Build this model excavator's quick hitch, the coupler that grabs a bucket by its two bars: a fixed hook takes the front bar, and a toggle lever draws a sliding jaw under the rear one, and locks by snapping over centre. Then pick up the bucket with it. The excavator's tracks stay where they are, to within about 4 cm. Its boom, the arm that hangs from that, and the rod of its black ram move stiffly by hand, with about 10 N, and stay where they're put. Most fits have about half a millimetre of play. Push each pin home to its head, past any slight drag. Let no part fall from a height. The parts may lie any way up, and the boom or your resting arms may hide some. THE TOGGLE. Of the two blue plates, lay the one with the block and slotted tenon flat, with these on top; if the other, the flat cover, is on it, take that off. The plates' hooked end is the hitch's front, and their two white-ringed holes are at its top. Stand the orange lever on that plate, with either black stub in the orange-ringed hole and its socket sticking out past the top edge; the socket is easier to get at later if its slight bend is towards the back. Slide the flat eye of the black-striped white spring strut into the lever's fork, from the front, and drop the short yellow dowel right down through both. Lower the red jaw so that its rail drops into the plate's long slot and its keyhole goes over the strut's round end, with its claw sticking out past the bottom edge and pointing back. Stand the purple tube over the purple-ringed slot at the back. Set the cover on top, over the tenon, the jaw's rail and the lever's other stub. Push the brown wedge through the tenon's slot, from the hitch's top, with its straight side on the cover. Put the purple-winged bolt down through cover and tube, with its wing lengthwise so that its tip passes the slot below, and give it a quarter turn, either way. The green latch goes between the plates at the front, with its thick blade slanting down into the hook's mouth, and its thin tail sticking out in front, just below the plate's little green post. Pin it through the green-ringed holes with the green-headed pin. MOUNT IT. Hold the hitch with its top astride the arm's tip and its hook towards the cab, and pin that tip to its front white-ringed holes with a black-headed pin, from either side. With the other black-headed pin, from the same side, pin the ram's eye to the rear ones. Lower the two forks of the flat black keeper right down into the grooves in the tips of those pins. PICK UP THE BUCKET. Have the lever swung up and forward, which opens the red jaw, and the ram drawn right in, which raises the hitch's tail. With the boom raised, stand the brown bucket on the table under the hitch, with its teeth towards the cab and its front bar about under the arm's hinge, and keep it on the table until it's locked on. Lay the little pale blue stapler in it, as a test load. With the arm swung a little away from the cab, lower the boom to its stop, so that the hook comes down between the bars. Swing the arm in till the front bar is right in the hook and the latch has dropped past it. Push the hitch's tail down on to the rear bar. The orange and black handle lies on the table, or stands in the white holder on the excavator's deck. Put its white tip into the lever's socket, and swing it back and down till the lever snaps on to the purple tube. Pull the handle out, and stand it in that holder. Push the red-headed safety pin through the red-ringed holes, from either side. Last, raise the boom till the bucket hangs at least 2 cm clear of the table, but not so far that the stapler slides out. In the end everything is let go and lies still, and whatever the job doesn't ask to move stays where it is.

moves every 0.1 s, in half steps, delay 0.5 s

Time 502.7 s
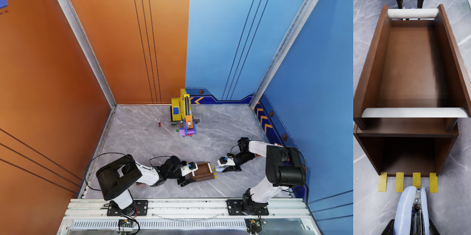C551 R569718328437577487480500598034 L527715318582554516519500402078

R499498493
hold
hold
hold
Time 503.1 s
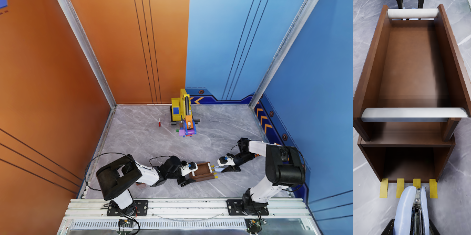C551 R567717327434574486481501598034 L527715318582554516519500402078

hold
hold
R492500507501504498490
R486502511501506498490
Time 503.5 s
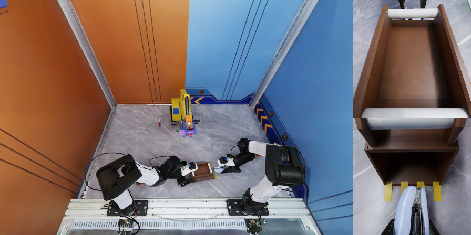C551 R567717326433572485481503598034 L527715318582554516519500402078

R471502510503506499490
R458502509504504500490
R453502506506502501490
R452500508508502502490
R457500511510502503490
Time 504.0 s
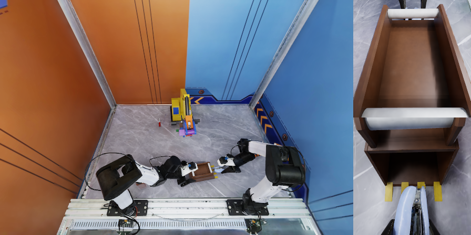C551 R567717325433573484482505598034 L527715318582554516519500402078

R461500512510502503490
R465500517510502503490
R467502518510502503490
R468502516510502503490
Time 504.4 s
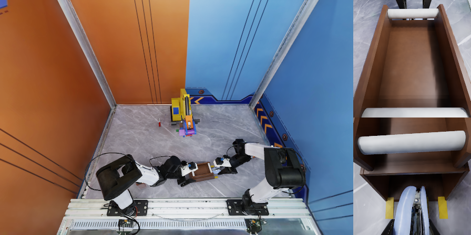C551 R561718323434573483483507598034 L527715318582554516519500402078

R467504513510502503490
R471504510508500502490
R474504508508498502490
R484504510509498500490
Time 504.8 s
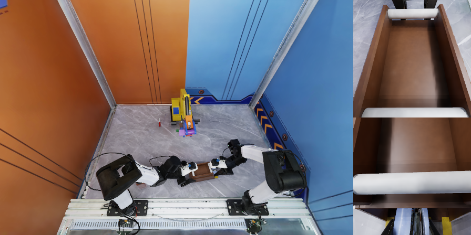C551 R556718322434573483483507598034 L527715318582554516519500402078

R490504511509498500490
R494504513509500500490
R494504513509498500490
R497504512510498498490
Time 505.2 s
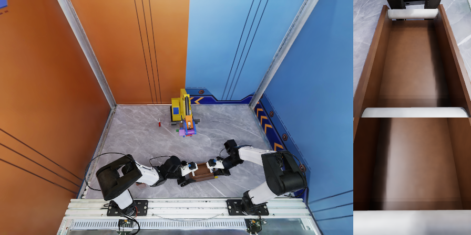C551 R551718322433572483483506598034 L527715318582554516519500402078

R496504513510498498490
R497504512510498498490
R499504511507500499490
R503504508
